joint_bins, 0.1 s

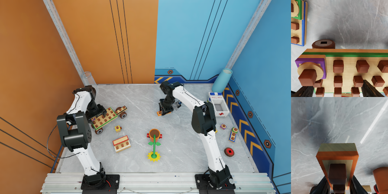R joints 26 137 125 -74 -17 100, 408 -52 66, -8 27 -96, -96 -29 0, 31. L joints 11 107 88 -73 2 -28, 334 366 105, -3 -4 -100, 63 -77 1, 77. Camera -135 58 871, 65 1 -76, 0 -100 -1

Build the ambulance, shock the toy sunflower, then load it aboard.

128 128 128 128 128 128 0 128 129 128 128 128 128 98
